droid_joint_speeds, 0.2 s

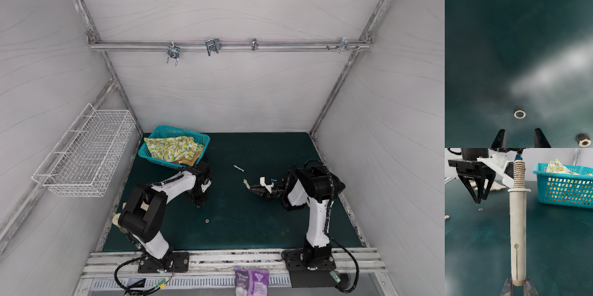R joints 9 123 30 76 -71 -19, 304 -89 58, 16 98 -10, 99 -15 5, 10. L joints -28 95 57 -52 0 3, 245 174 40, 0 0 -100, -50 -87 0, 24. Camera -126 68 882, 65 -2 -76, -2 -100 1

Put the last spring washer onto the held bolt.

[0.00, 0.00, 0.00, 0.00, 0.00, 0.00, 1.00, 0.00, -0.01, -0.01, 0.00, 0.00, 0.00, 0.74]
